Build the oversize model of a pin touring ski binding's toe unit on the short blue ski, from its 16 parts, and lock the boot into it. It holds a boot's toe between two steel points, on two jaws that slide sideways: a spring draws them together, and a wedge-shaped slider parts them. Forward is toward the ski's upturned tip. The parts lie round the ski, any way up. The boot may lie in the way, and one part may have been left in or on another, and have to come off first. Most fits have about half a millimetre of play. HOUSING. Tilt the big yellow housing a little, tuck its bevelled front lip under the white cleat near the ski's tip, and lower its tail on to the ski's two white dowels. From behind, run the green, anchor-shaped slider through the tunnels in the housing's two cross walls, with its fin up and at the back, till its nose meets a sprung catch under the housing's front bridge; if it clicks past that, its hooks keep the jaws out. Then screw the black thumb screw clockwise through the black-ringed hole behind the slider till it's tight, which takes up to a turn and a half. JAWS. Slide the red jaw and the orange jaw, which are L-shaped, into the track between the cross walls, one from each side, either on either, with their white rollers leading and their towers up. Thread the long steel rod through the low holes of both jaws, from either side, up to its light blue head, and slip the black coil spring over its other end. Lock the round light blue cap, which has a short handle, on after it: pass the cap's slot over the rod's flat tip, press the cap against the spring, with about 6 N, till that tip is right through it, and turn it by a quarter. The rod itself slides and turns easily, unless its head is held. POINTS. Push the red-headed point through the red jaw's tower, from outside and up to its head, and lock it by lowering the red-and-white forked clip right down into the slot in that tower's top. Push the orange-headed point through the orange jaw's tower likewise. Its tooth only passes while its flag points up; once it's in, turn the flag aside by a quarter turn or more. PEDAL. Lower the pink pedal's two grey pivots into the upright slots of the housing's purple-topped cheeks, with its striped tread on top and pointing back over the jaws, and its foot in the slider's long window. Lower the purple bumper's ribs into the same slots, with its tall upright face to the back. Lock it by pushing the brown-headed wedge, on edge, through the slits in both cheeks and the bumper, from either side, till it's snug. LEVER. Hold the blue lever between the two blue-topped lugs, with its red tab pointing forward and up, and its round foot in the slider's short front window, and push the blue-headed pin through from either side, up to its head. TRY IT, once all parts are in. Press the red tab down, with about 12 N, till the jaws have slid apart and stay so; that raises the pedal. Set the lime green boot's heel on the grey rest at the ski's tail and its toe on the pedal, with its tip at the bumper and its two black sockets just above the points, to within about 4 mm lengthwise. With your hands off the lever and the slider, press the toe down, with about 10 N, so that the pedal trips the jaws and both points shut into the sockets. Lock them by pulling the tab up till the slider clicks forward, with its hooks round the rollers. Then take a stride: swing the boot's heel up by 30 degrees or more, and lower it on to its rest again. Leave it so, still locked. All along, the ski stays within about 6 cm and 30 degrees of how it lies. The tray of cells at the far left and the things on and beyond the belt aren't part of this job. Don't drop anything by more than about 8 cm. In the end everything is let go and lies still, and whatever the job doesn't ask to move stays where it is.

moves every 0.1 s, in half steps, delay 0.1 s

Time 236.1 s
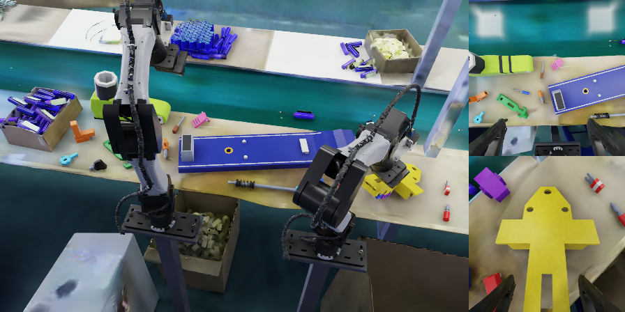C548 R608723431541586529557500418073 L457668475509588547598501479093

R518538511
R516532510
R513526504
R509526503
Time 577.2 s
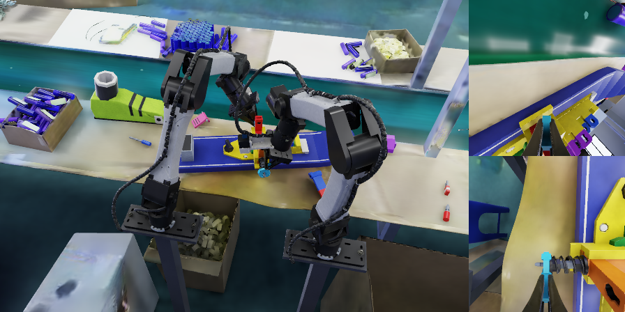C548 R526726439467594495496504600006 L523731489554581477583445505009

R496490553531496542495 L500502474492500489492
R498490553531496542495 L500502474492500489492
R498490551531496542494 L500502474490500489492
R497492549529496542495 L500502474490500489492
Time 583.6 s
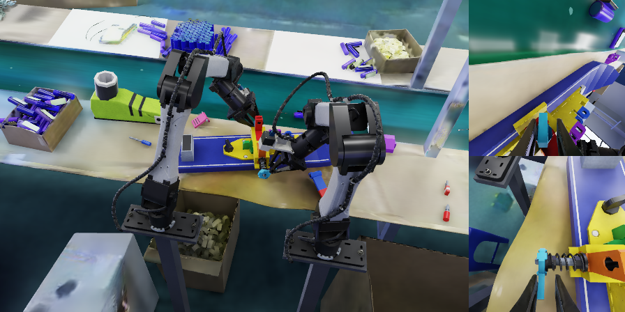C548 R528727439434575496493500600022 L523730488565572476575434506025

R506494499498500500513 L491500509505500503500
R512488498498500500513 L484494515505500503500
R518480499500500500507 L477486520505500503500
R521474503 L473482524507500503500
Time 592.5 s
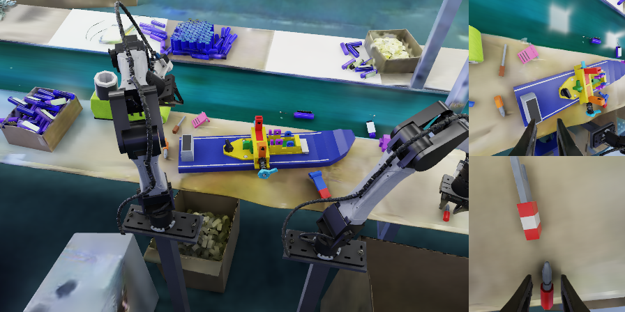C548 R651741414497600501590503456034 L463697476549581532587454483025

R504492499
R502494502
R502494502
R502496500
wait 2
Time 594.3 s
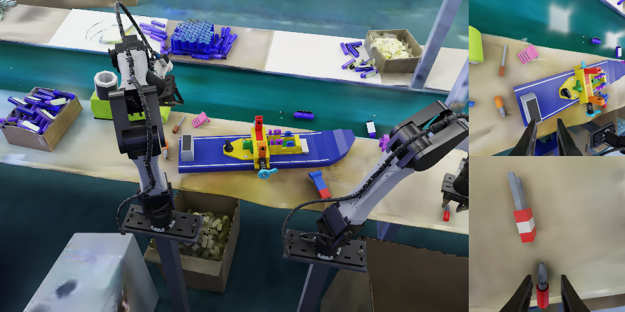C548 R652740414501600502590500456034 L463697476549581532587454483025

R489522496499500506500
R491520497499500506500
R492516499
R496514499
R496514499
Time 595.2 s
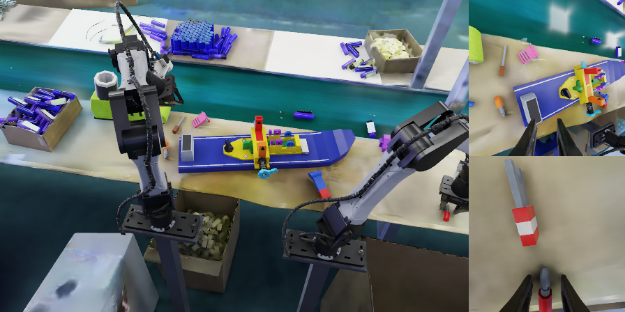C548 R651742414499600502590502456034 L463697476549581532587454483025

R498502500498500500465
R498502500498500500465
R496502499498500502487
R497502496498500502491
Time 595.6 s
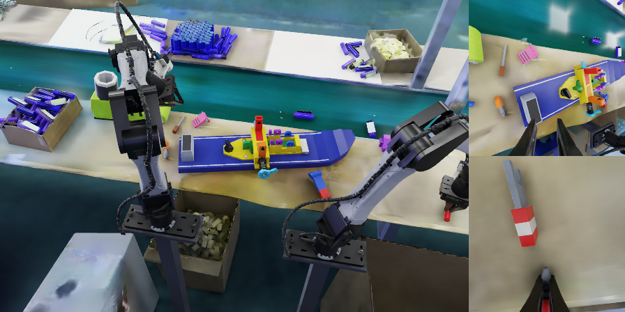C548 R651742414499600502590502456009 L463697476549581532587454483025

R498502498498500502491
R498502498498500502491
hold
hold
hold
R498502498
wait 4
R498488498 L500500500500500500509
R498472498 L500500500500500500509
R484456502500498502491 L500500500500500500505
R477438510502496502491
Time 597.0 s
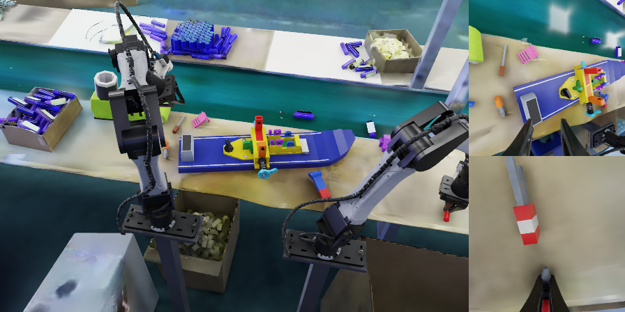C548 R650741414497600501590503456009 L463697476549581532587454483034

R443430525505488503491
R414420543509482505491
R376416559513474508491 L507500495511506504500
R350422563514472512491 L515500492522514509500
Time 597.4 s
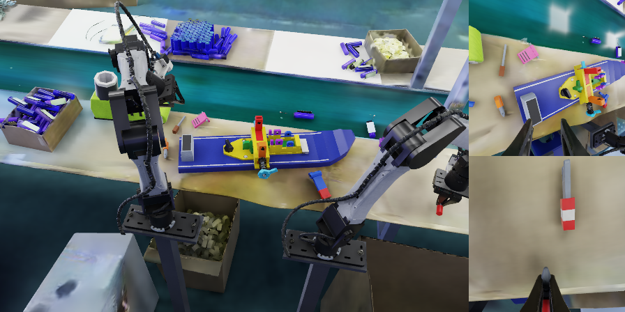C548 R640734419493600503592507463009 L463697477549581532587454483034

R338430563515470516491 L530496483541528518500
R333432562515472516491 L538486482559540525500
R335432561515474518491 L550482480580554536500
R333434560515476518491 L552482482596562544500
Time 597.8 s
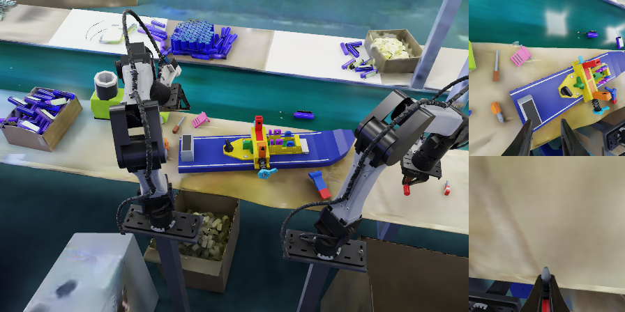C548 R615726430485599507597516482009 L469698471549577541585466461034

R335434558515478520491 L558482483607570551500
R332436556513478520491 L559476489615572551500
R332436554513480520491 L562470495621574552500
R332438554513480520491 L562468495623572552500
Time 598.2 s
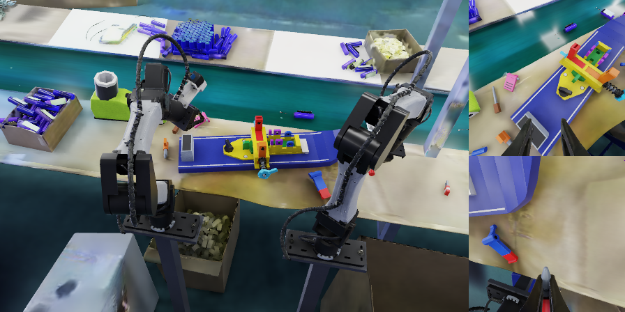C548 R586717442474596511597525504009 L482699463556560557560519422034

R332438552512482523491 L566464492627572551500
R336438551512484523491 L565460490629572551500
R341434557513484522491 L567458488629572551500
R344426564517484520491 L569456486631572549500
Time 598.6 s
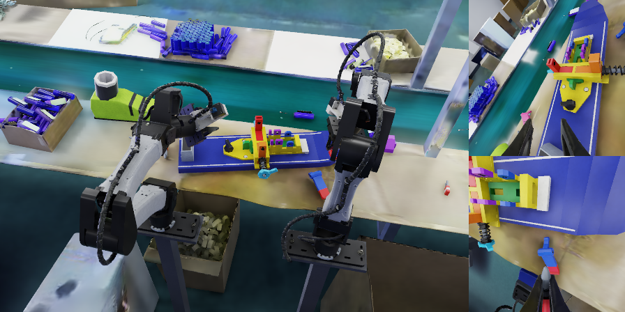C548 R562712449465593508592534518009 L492699458568542560523566428034

R348424568519486519491 L570454481628570545500
R351430571517486522491 L569454477626570542500
R365440567513488520491 L568454480617566537500
R376446563513488518491 L565462486608562534500
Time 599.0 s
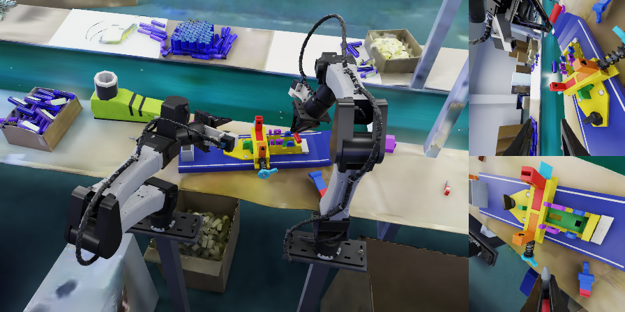C548 R538704458456589508586540532009 L503697454581528551485595472034

R397448554515490516491 L560472497581544524500
R410450548515492516491 L554478506559530513500
R433454539512494512491 L542476510541516504500
R444460533512496510491 L531474516530506497500
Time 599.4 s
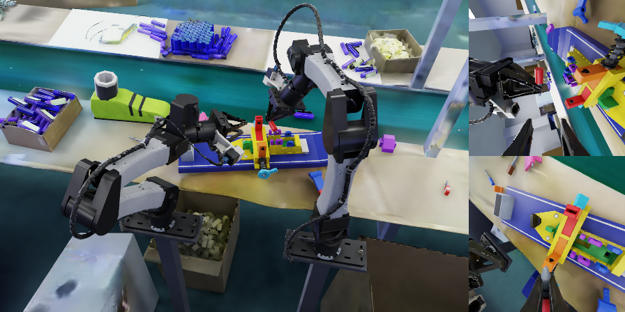C548 R523700465450587507581543539009 L512698454588526540471596503034

R465466522511498508491 L518472513521500495500
R478470513509500507491 L508474511517498495500
R488472512509500507491 L501476508514496496500
R488472514509500507491 L501480506512496496500
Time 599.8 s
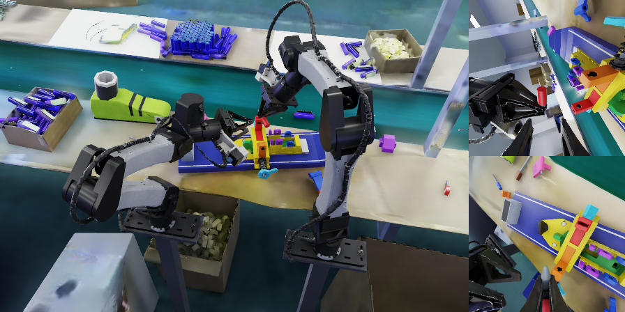C548 R521700465449586507580544540009 L514697455589524540471596507034

R488472514509500505491 L501482506510496497500
R490474514509500505491 L501484506510496497500
R491478509509500505491 L499486504508498499500
R492488503505500503491 L499492504
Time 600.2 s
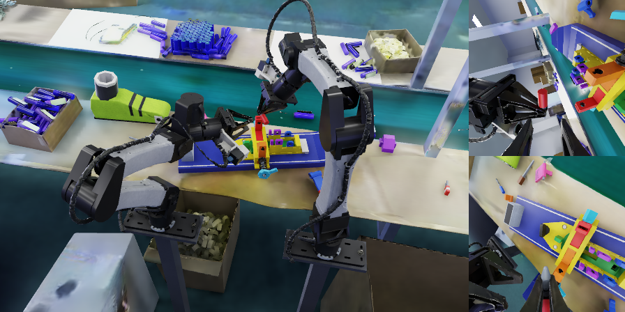C548 R520697467448585509580544541009 L514696455588521542472596510034

R496492501 L500496502
R498492500
R500494500
R500494500
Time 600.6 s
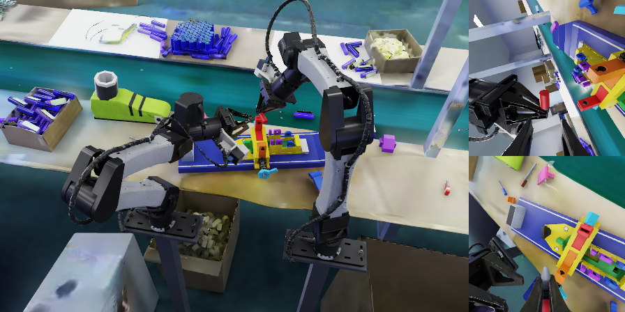C548 R519697467447585509579545541009 L514695455588521542472595511034

R500494500
R500494500
R500494500
R500494500
R500494498
R502496498
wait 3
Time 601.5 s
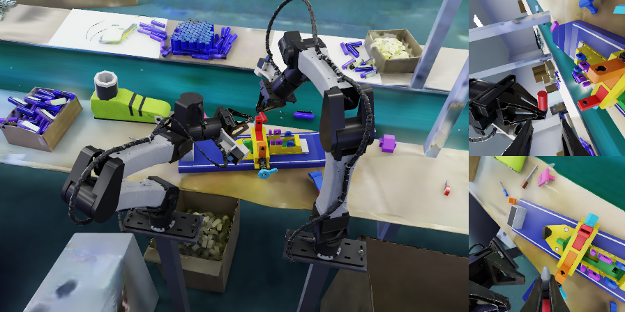C548 R519696467447584511579545541009 L514695455588521542472595511034

hold
hold
hold
L515498504498498498500
L530494510496498499500
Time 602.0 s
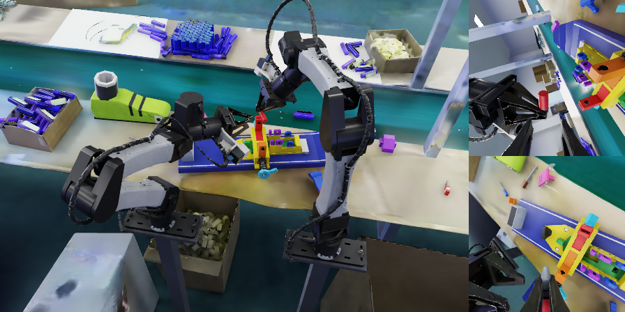C548 R519696467447584511579545541009 L514695455588520542472595512034

L533494515
L525496520497494496500
L517496520499492496500
L519490515501494494500
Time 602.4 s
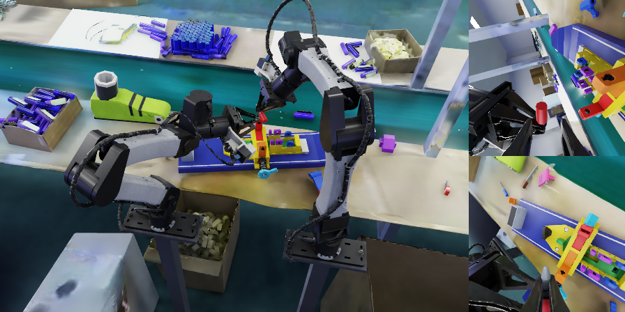C548 R519696467447584511579545541009 L519697457588524541470595509034

L525492518501494494500
L529494520501496494500
L527494520501496494500
L521490519503496493500
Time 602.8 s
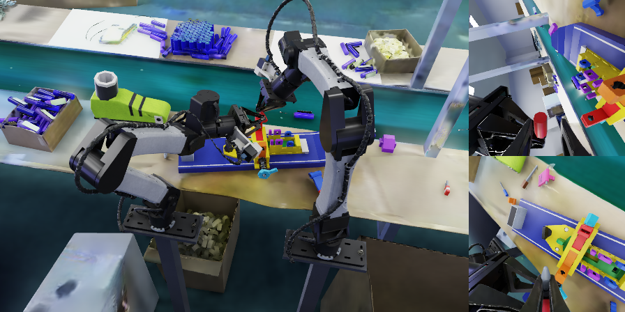C548 R519696467447584511579545541009 L524698459588524541470595508034

L514486514503496493500
L512486510503496493500
L507488507501496494500
L503488506501496494500
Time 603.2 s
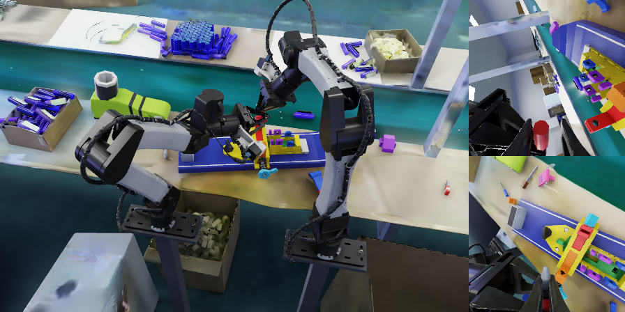C548 R519696467447584511579545542009 L525698460588523541471595509034

L501488506501496496500
L501488506501496496500
L501488506501496496500
L501488504
L501488504
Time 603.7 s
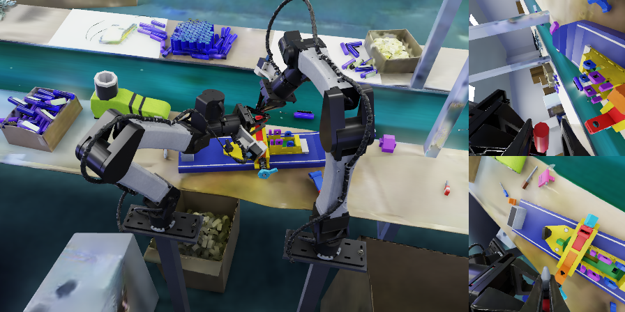C548 R519696468447584511579544542009 L526698460588523542471595508034

L501490504
L501490504
L501490504
R499502496 L501492504
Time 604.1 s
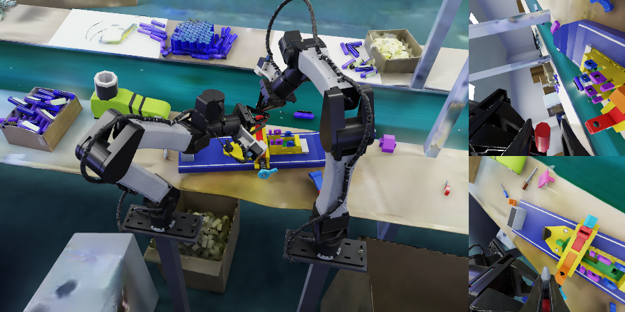C548 R519696468447584511579544542009 L526697460588523542471595508034

R499502496 L500492502
R499502496 L500492502
L500494502
L500494502
L500494502
L500494502
L500494502
L500494502
L500494502
L500494502
L500494502
L500494502
L500494502
L500494502
L502494500502500498466
L502496500500500498466
L500502498500500500486
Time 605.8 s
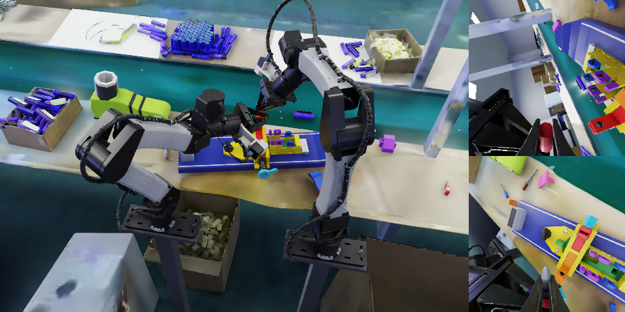C548 R519696468447584512579544542009 L526696460588521542472596509015

L500502498500502500486
L500502498500502500486
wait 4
R500502500500500500514
R500500500500500500513
R500500500500500500511
L498506500
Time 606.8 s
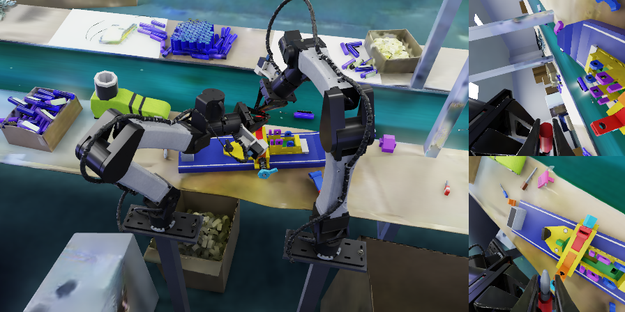C548 R519696468447584512580544541021 L526696460589520541473596510015

L496508503
L496508503
L496508503
L498508502
L498508502
L498508502
L498508502
L498506502
L498506502
L498506502
L498506500
L498506500
L498506500
L498506500
L498506500
L498506500
L498506500
L498506500
L498506500
L498506500
L498506500
L498506500
L498506500
L498504500
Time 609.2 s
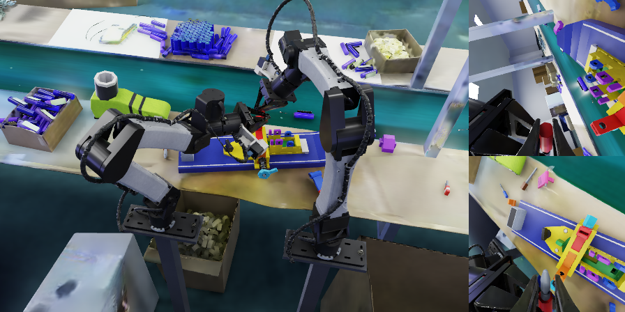C548 R519696468447584512580544542021 L526696460589521541473596510015

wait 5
R506492499
R512482496
R519472495
R525466494
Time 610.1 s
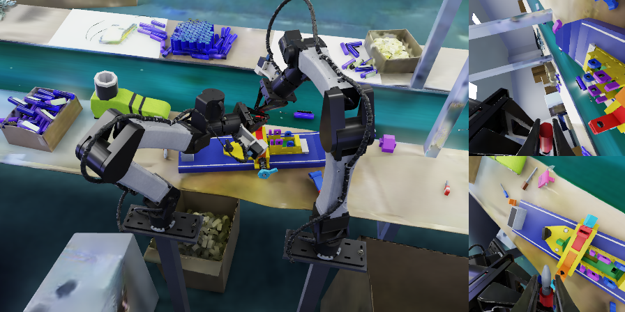C548 R520695467447584511579545541021 L526696461588521542472596509015

R532470497496506501500 L503500495
R537476502492512501500 L505500493
R546498509484524504500 L505500493
R549520519477534506500 L505500493
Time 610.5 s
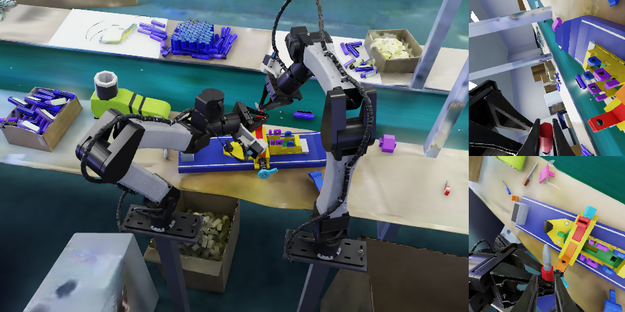C548 R524692464446584506580549535021 L525696461587521544472596510015

R555542528469544507500 L505500491
R559560531463550508500 L505502491
R563570531457558509500 L505502491
R568572532453562509500 L503502493
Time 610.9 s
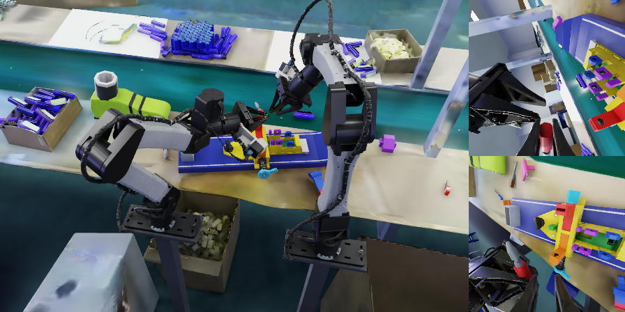C548 R533701466443582500582557499021 L525696461587521544472596510015

R562564533459558508500 L501502496
R555558532462552506500 L501502496
R542546526472542504500 L501502496
R536534525480534503500
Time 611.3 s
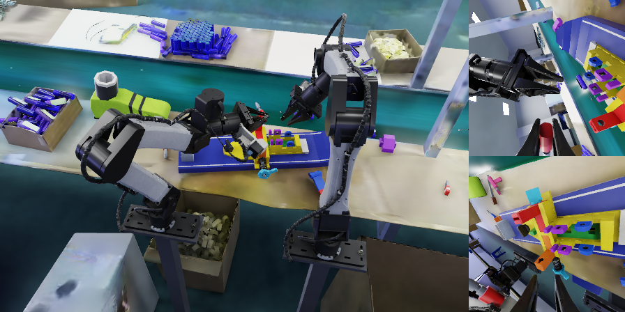C548 R540709468440580495576556467021 L526696461588521543473596510015

R525522520490522502500 L499502506490492498490
R519514519498514498500 L498502512483484494490
R515508518504508497500 L498502525468468491490
R515508518506506497500 L496502537455454487490
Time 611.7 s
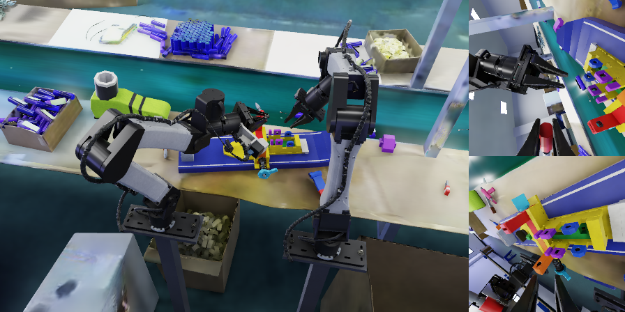C548 R541711468439579495573555460021 L526696461587521545475597503015

R515508518506506497500 L490502554438438481490
R515508518506506497500 L486496569428422477490
R515506516506504497500 L483498575421416474490
R510506511 L479504572417412474490
